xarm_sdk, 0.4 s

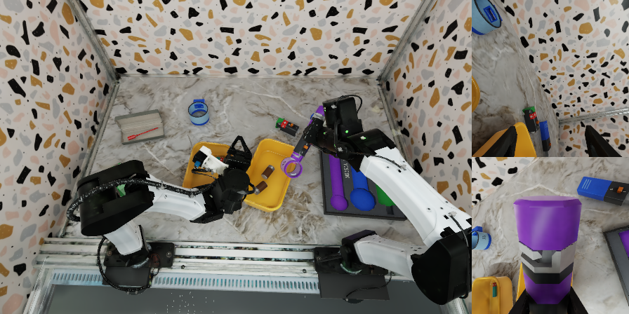R 319 -193 196, 65 18 -74, -25 -86 -43, 35. L 284 27 176, 100 -4 -9, 7 -32 94, 65. Camera -136 0 842, 50 3 -87, 3 -100 -2
right.set_servo_cartesian([318.7, -192.8, 195.8, -149.5, -31.1, -33.2])
right.set_gripper_position(311)
left.set_servo_cartesian([283.9, 27.1, 176.4, 95.4, -18.5, 86.0])
left.set_gripper_position(584)

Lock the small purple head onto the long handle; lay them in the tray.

right.set_servo_cartesian([293.6, -276.4, 125.7, -181.8, -12.1, -6.8])
right.set_gripper_position(192)
left.set_servo_cartesian([283.8, 28.5, 178.1, 95.0, -17.4, 86.0])
left.set_gripper_position(591)
